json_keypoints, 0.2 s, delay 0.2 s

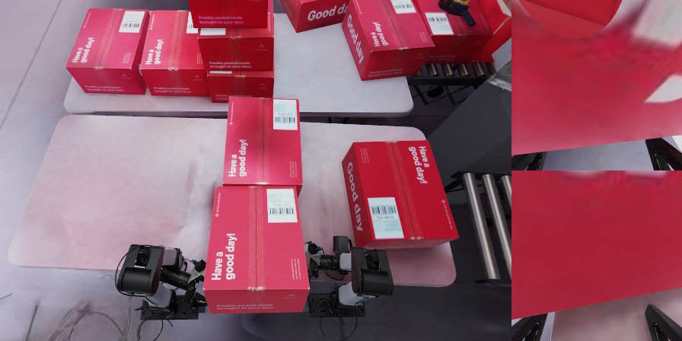R 162 -164 35, 13 95 -29, 93 -22 -29, 94. L 47 143 83, -34 -92 -19, -79 16 60, 94. Camera -17 0 1248, 42 -1 -91, -1 -100 1
{"right": {"points": [146.0, -277.9, 69.6, 108.8, -151.5, 51.9, 215.2, -176.4, 18.8]}, "left": {"points": [87.6, 254.1, 106.7, 2.4, 152.6, 117.4, 92.1, 134.3, 49.5]}}

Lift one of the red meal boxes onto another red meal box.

{"right": {"points": [151.0, -269.6, 66.1, 115.1, -142.4, 51.7, 221.4, -167.9, 17.3]}, "left": {"points": [99.0, 252.4, 122.4, 22.8, 145.5, 143.5, 108.7, 131.0, 69.1]}}
